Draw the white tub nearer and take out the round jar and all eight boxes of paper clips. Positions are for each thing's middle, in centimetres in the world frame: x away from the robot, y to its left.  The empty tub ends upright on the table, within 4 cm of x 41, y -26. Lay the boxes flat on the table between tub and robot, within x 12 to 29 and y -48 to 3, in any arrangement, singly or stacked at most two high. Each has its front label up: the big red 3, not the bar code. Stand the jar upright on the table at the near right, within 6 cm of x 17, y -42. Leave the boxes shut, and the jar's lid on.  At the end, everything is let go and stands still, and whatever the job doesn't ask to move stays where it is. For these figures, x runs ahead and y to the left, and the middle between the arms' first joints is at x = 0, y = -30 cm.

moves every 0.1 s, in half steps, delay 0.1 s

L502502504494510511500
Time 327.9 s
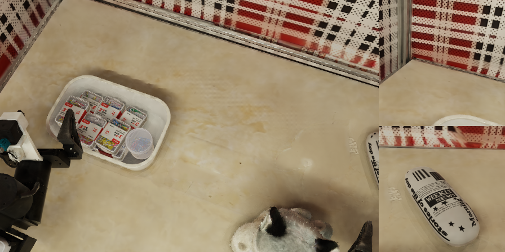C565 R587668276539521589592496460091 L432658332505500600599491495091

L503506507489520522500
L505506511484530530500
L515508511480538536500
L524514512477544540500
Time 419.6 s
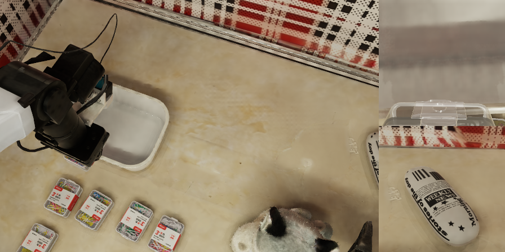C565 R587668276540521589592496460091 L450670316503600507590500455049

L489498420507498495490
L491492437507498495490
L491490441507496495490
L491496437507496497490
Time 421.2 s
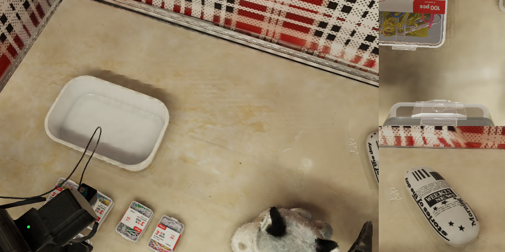C565 R587668276540521589592496460091 L444682271506599509588499453049

L503550501507494495490
L502542506505494496490
L497532503504496498490
L494520500503498501490
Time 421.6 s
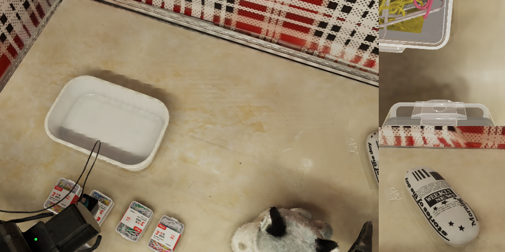C565 R587668276540521589592496460091 L444691269506599509590499455049

L491504499501498502515
L488500496500498504515
L481476490497498508512
L475452486496498510500
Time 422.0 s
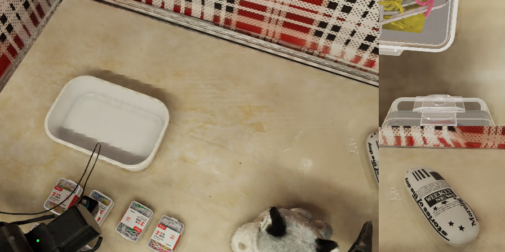C565 R587668276540521589592496460091 L443692269505600508590500456062

L481410495497498508500
L486380502
L483378533501498502500
L477392559499500503500
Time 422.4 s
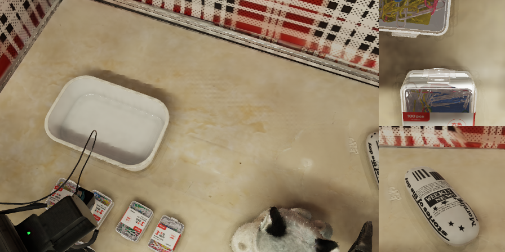C565 R587668276540521589592496460091 L444678271506599509590499457062

L467434574496502506500
L472466570494508507500
L477486566493512503500
L486490545496512500500
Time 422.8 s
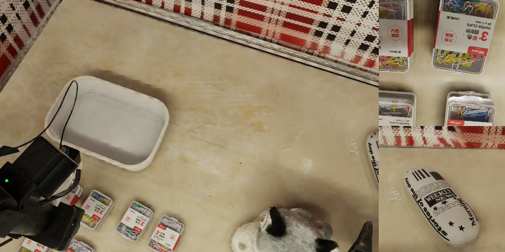C565 R587668276540521589592496460091 L440668286502600509593501462062

L489488552497512499494
L491488562497510497494
L490488575497508497500
L484490582497506499500
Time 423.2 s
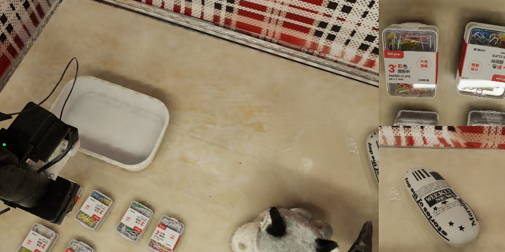C565 R587668276540521589592496460091 L438667297501600507593501462057

L486490581497508499500
L487488579497508497500
L485488580497508497495
L483490576495506498495
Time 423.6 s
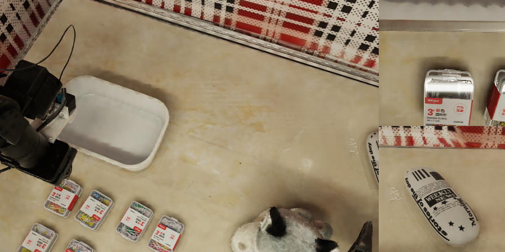C565 R587668276540521589592496460091 L436667310501600506593502462056

L483490570493506499500
L483492570491506499500
L482492568491504499500
L481492564491504499500
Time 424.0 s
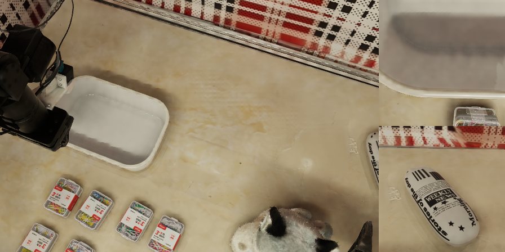C565 R587668276540521589592496460091 L433666326500600504593502463052

L481492560491504499495
L483492552490504497495
L486492545490504497500
L487494531490504497500
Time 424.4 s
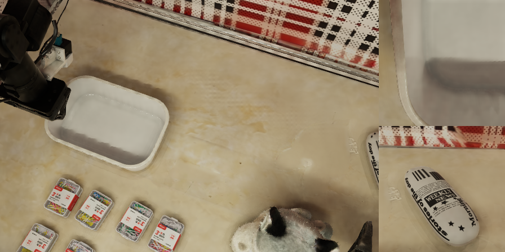C565 R587668276540521589592496460091 L430666339500600503593502463048

L490496513490504497500
L492496507493504499500
L494494507495504498500
L496494510
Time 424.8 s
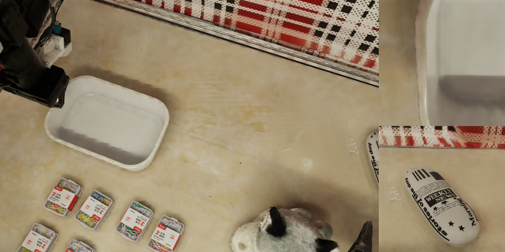C565 R587668276540521589592496460091 L430666343499600502593501462048

L494496511
L493498509
L493500509
L494500507497502497500
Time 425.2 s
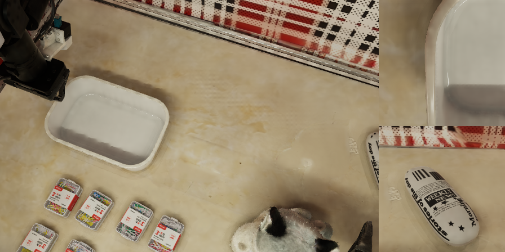C565 R587668276540521589592496460091 L429666346499600503593502462048

L495498504
L496496500
L495496498
L495498493
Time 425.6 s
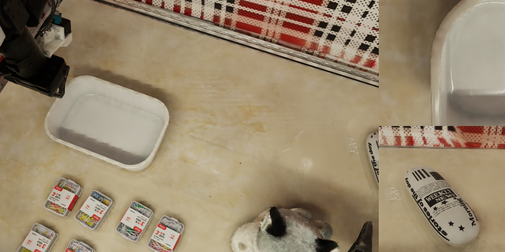C565 R587668276540521589592496460091 L429666348500600503593502462048

L495500493
L495500493
L497500493
L498500494
